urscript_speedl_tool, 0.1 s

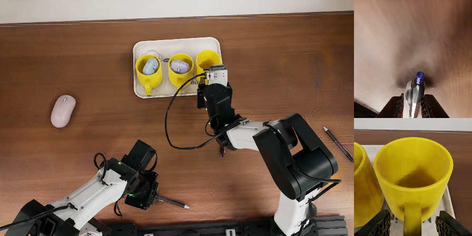R 100 826 432, -7 44 90, 100 0 8, 40. L -71 890 87, 36 92 -15, 31 3 95, 13. Camera 907, 0 94 35, 100 1 0

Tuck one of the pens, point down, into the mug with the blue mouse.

speedl(in_tool([0.005, -0.001, -0.009, 0.00, 0.00, 0.00]), a=5) # right
rq_move(137) # right
speedl(in_tool([0.004, 0.088, -0.131, -0.02, 0.64, 0.24]), a=5) # left
rq_move(255) # left
